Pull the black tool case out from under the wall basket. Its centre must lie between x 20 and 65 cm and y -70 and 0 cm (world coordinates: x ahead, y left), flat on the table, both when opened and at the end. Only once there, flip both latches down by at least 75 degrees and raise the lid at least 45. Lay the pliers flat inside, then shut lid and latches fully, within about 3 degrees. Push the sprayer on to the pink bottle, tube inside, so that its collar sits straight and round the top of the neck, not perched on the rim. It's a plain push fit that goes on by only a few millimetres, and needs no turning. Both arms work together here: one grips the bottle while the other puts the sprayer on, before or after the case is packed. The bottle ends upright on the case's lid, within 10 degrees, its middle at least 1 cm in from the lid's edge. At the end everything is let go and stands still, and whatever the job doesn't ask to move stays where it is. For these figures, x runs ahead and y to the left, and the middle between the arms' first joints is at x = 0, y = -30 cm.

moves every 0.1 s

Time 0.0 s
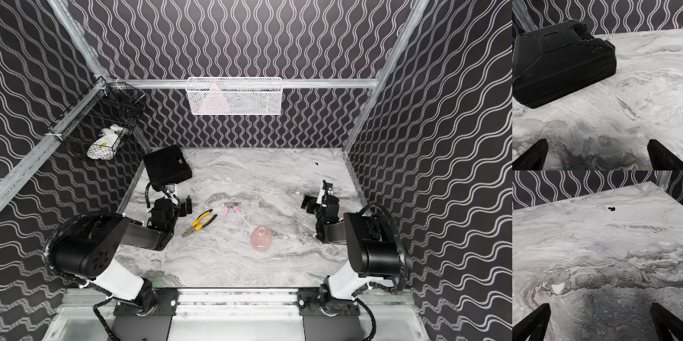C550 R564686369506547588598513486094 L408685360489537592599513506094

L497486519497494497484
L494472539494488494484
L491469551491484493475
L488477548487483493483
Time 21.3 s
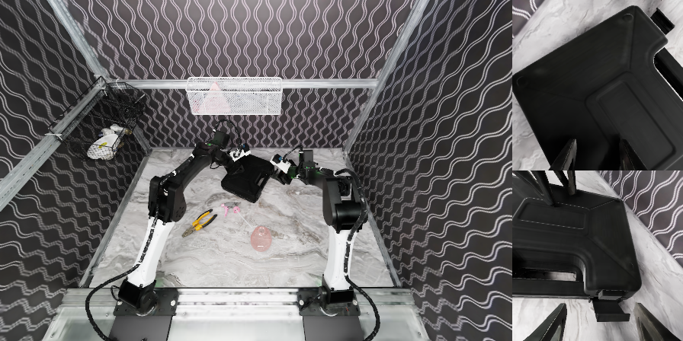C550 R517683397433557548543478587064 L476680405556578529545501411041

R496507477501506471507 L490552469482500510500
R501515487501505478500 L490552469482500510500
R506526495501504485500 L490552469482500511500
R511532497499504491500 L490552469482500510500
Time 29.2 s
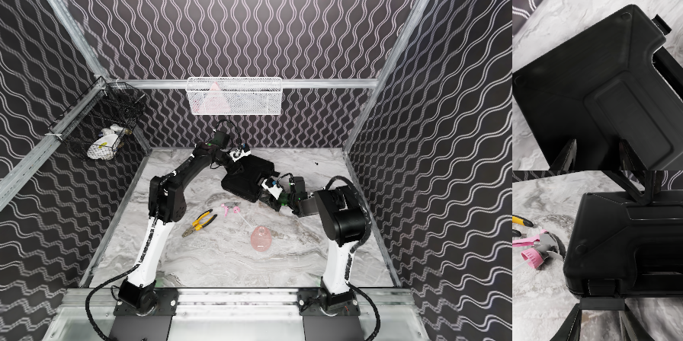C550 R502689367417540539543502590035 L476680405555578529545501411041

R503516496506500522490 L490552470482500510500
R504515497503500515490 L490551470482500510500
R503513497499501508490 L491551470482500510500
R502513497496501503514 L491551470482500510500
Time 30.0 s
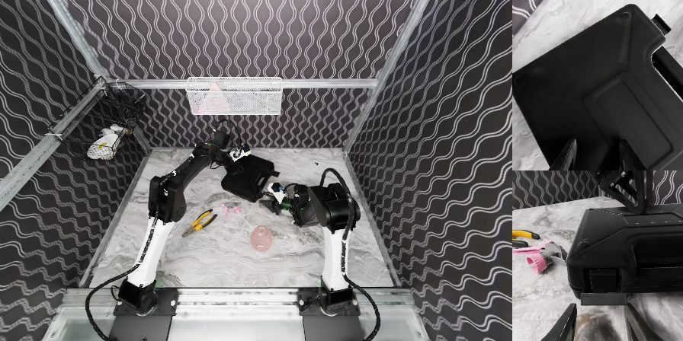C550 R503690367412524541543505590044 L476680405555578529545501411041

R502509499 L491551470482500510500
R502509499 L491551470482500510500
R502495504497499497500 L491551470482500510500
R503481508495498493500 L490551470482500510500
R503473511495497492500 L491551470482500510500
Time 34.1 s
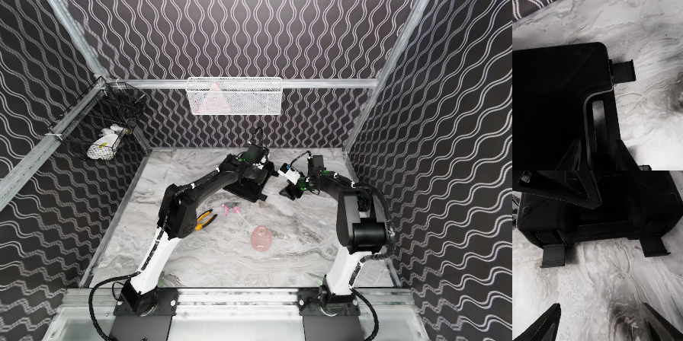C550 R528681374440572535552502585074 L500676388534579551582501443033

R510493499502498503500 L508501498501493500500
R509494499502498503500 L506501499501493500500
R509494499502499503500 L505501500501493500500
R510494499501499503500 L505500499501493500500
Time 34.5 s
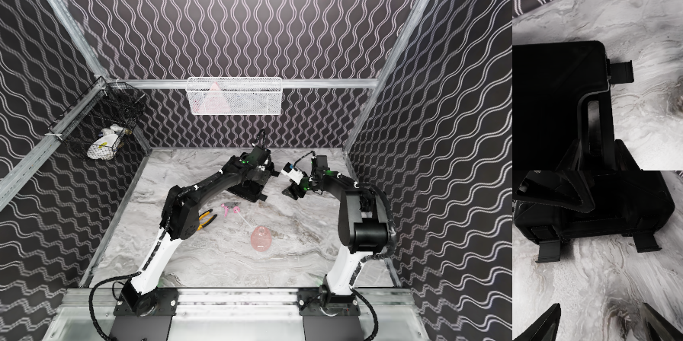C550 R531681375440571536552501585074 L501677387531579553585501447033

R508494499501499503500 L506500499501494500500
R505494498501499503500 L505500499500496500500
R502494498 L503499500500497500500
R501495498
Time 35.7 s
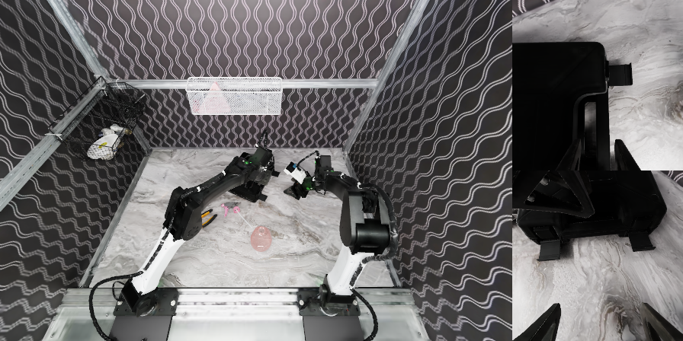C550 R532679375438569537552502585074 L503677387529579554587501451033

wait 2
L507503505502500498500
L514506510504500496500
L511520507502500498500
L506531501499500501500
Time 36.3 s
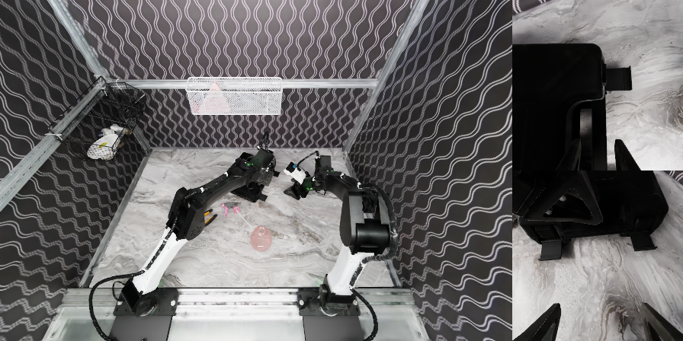C550 R532680374438569536552502586074 L505680388530578555587501451033

L501531498
L498530497498500502500
L497526497498500502500
L498520497498500502500
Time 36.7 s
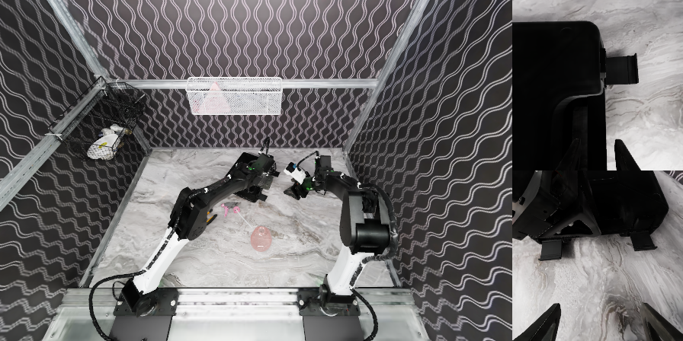C550 R532680374438569536552502586074 L505687387528580553587502451033

L496519497497500502474
L495518496497500502474
L496517496497500502487
L496517495497500502490
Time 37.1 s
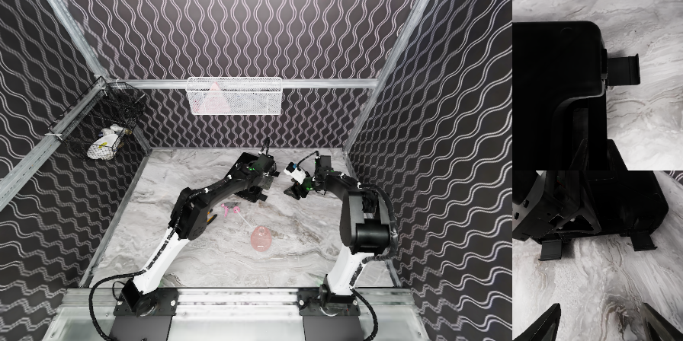C550 R532680374438569536552502586074 L505687388528579554587502451017

L496517495497500502490
L496516495497500502490
L496516495496500502490
L496514495496500502490
L495498498496500497490
L494481501496500491490
L495465503495500486490
L495450506495501481490
L492441506492501476490
L490436505490500473490
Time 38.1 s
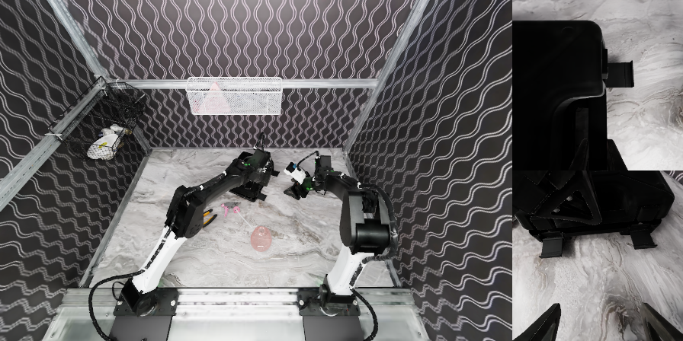C550 R532680374438569536552502586074 L504683389537579549587490452017

L488435504489500471490
L486435504489500470490
L485434504489500470490
L485434504490501470490
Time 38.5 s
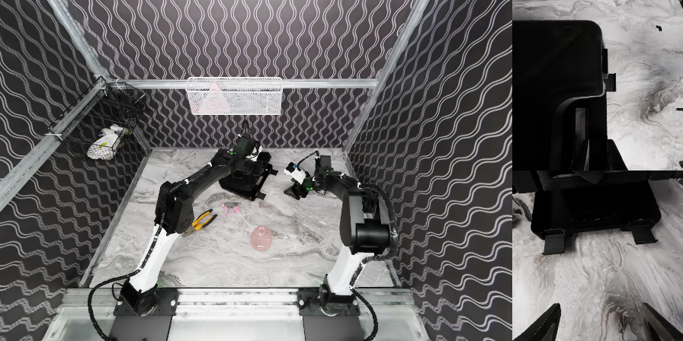C550 R532680374438569536552502586074 L500672391554574541582464456017

L484435506492502470490
L483434508493502469490
L480436508492502469490
L479438508492502469490
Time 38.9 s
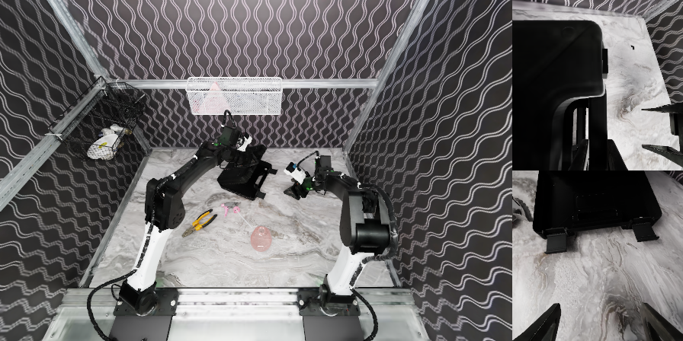C550 R532680374438569536552502586074 L495664394567565535574444462017

L477441507492503469490
L476444507492503470490
L474450507492504470490
L473455506491504471490
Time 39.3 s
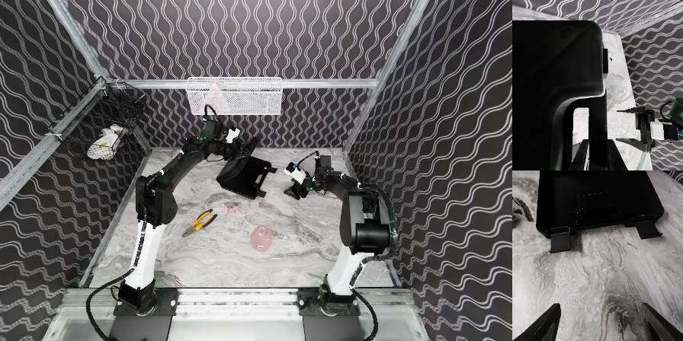C550 R532680374438569536552502586074 L487655399581550531558424471017

L472463507490504471490
L471471507489505472490
L470477508489505473490
L470482508488505473490
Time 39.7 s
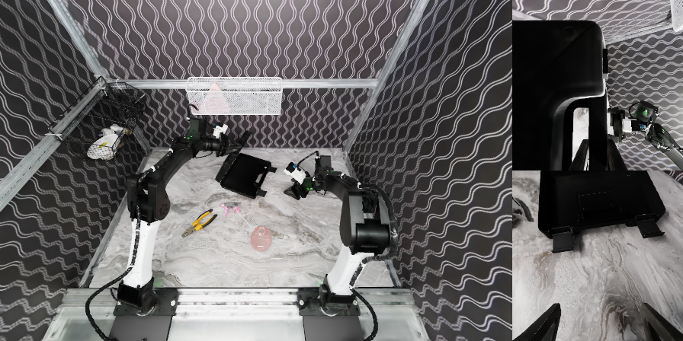C550 R532680374438569536552502586074 L477649404591530527536409481017

L468485508488505473490
L467487508488505473490
L478490503490506480490
L489493499494506487490
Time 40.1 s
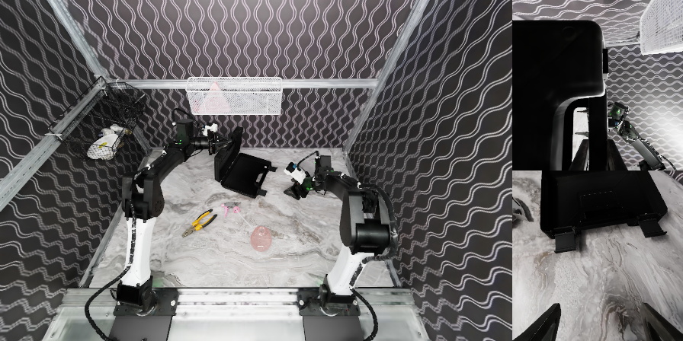C550 R532680374438569536552502586074 L469647408596511526515402489017

L498495494496505493514
L500496493497504496511
L500496492498505497508
L500497492500505498500
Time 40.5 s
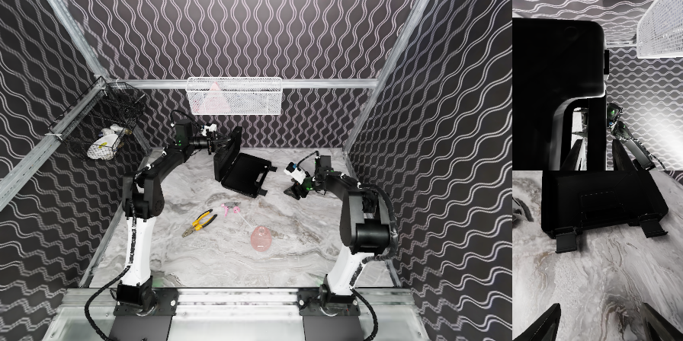C550 R532680374438569536552502586074 L468646409596509526511401494028

L500497492501505498500
L501497492501505498500
L487492489502505498500
L473486487504505498500
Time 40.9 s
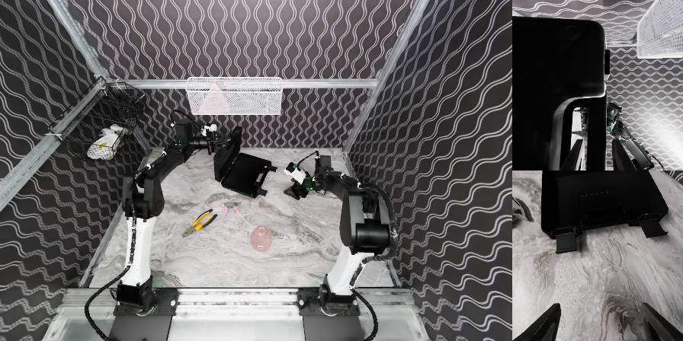C550 R532680374438569536552502586074 L468647408596509525511401495028

L462481484505505499500
L464477485506504499500
L463476479509504501500
L465478470511506503500
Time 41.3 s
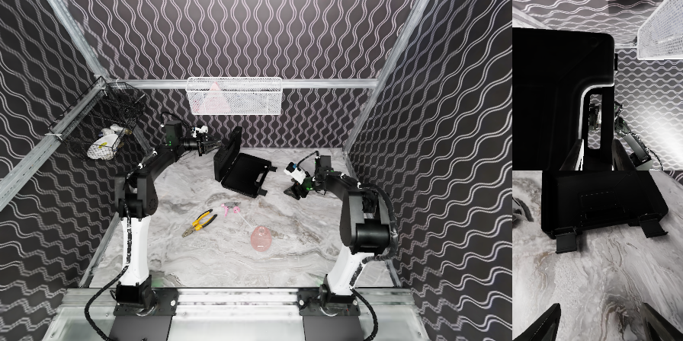C550 R532680374438569536552502586074 L456648408596510525512401495028

L471480468511507504500
L470488464513506508510
L471497461514505511510
L474498460515505512506
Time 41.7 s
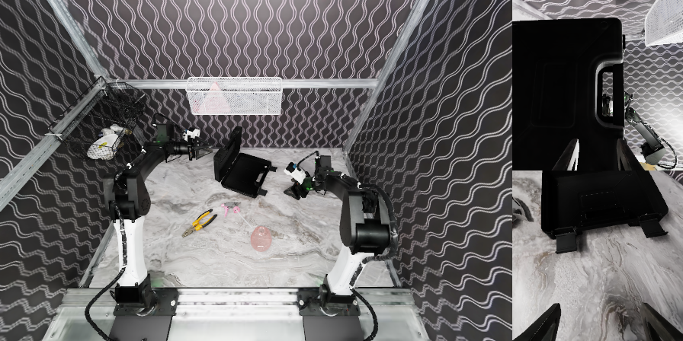C550 R532680374438569536552502586074 L447651401596518524521403489037

L475497457517506513507
L474500454517506514507
L476502455515506513500
L478504453515506514507
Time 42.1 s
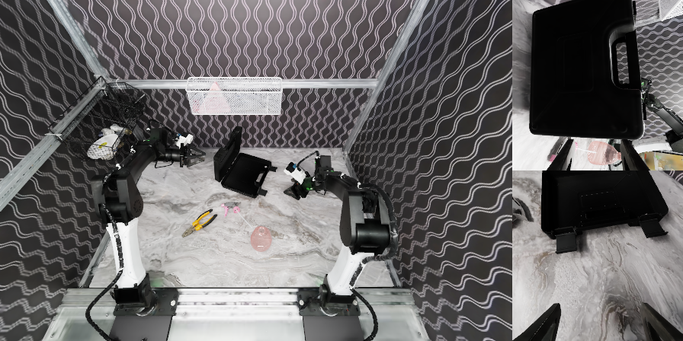C550 R532680374438569536552502586074 L439656391593528522533409477045

L480504453517507515507
L486499461515506512500
L488496463519506514500
L489497464522506515500
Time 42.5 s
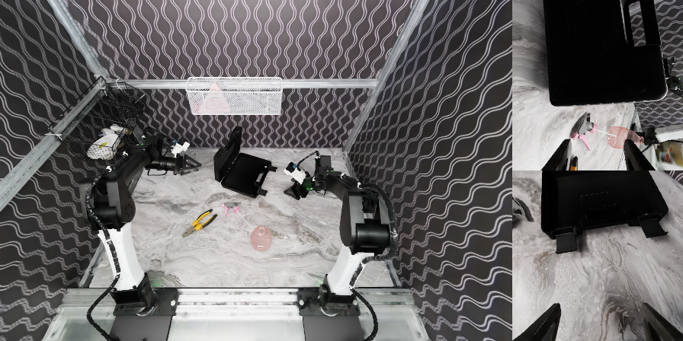C550 R532680374438569536552502586074 L434661381590539520544417466050

L493501459523507518508
L496500461525508519508
L499500462525508520508
L502501463524508520500
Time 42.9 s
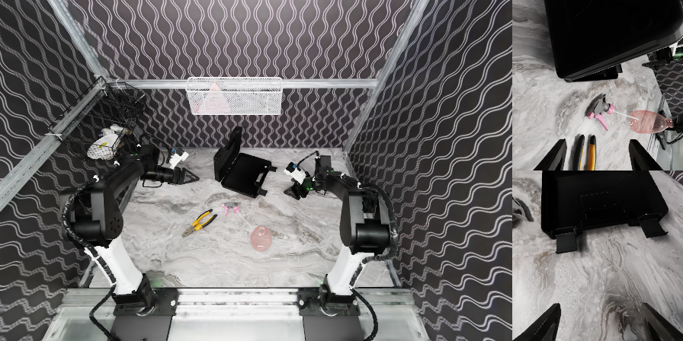C550 R532680374438569536552502586074 L432664370583551522555431453059

L504503463523508520506
L503504465523508520500
L500505466523507520507
L499505467523506519505
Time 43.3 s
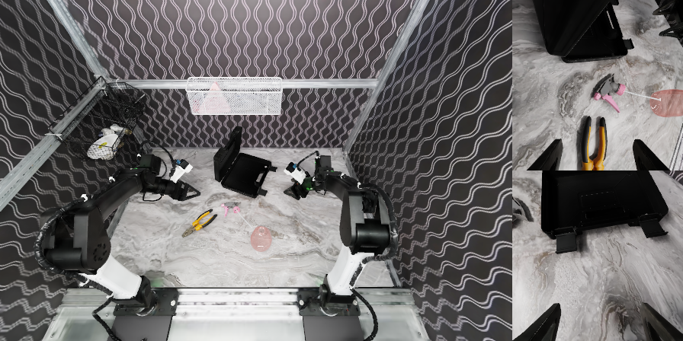C550 R532679374438569536552502586074 L433667356572565526564455437068

L498505468523506519506
L499506469522506519500
L499508470521506519506
L499510470519506519505
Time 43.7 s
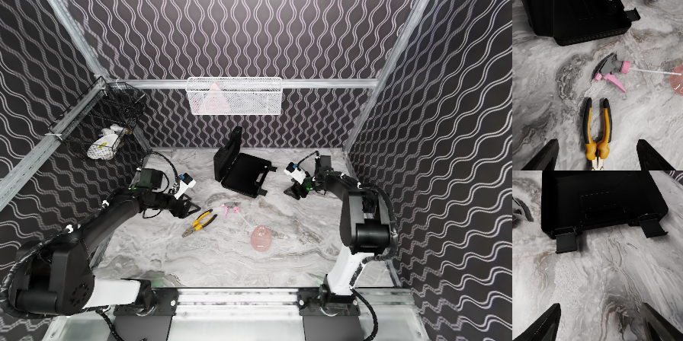C550 R532679374438569536552502586074 L433670346562572533566476429074

L498514474516504517506
L498515480514503514500
L497513488511502510500
L498512496508501506500
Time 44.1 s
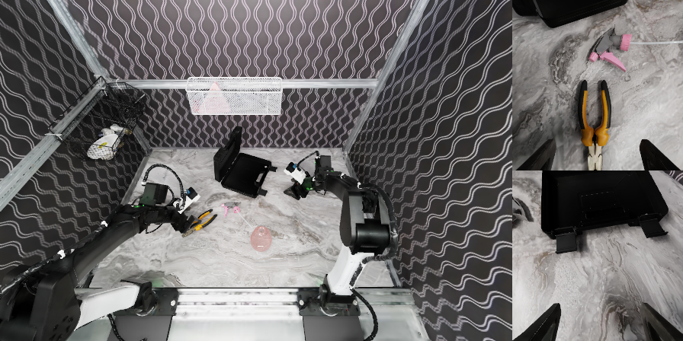C550 R532679374438569536552502586074 L433675337551578537565494424079

L499509501507501503500
L501508502506501501500
L502509500504502500500
L503509500503502499500
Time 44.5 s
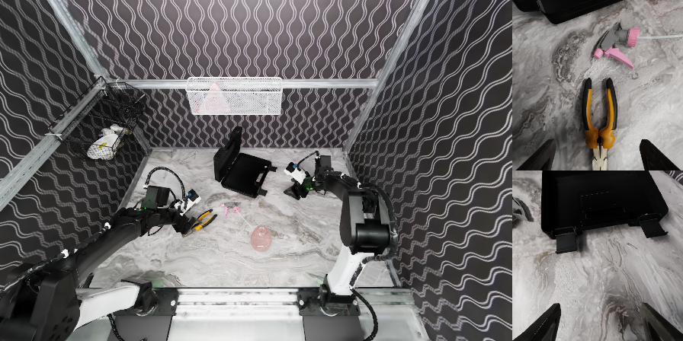C550 R532679374438569536552502586074 L432678338548578540566499425079

L503510499502502499500
L504510498502502499500
L504509498502502499500
L503506497503502499500
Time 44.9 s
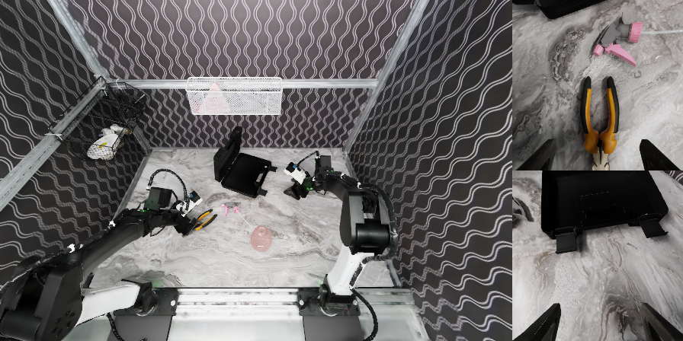C550 R532679374438569536552502586074 L432681338547579540565499424079

L503504497503501498500
L502501497502501498500
L503500497502502498500
L503499498502502498500
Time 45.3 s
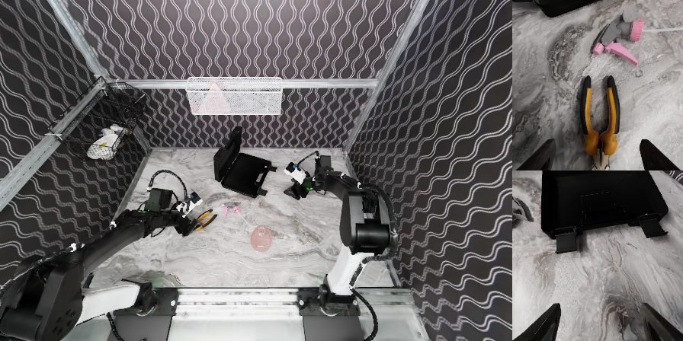C550 R532679374438569536552502586074 L432682338547578540565500424079

L503499498502502498500
L502499498
L503499497502501498500
L503499497
L502499498502501498500
L502499497
L502499497
L502499497
L502499497
L502499497
L502499497
L502497498
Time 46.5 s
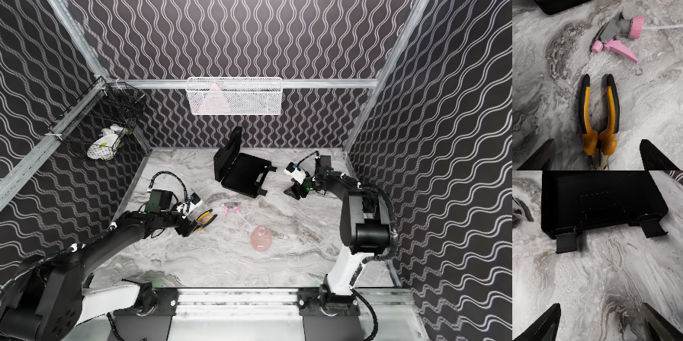C550 R532679374438569536552502586074 L432683338547578540565500424079

L503496500
L503496500
L503496499
L502496499
